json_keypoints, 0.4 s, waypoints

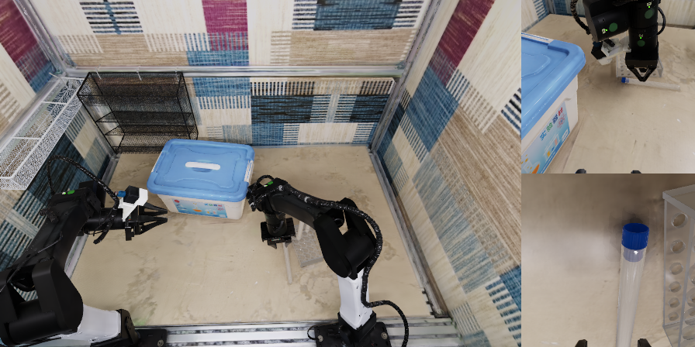R 259 -126 59, -14 -15 -98, 6 -99 15, 30. L 268 206 236, 22 -93 -31, -97 -23 1, 25. Camera -122 -53 886, 63 -2 -77, -3 -100 0
{"right": {"points": [274.8, -107.3, 176.0, 257.1, -101.2, 54.9, 260.1, -150.1, 62.1]}, "left": {"points": [241.7, 316.9, 274.0, 245.8, 200.8, 236.6, 289.2, 211.0, 236.3]}}

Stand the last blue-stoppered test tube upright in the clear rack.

{"right": {"points": [270.0, -111.6, 178.5, 243.6, -110.6, 58.9, 247.4, -158.7, 67.7]}, "left": {"points": [241.9, 317.0, 274.1, 245.6, 200.8, 236.6, 289.8, 211.2, 236.3]}}
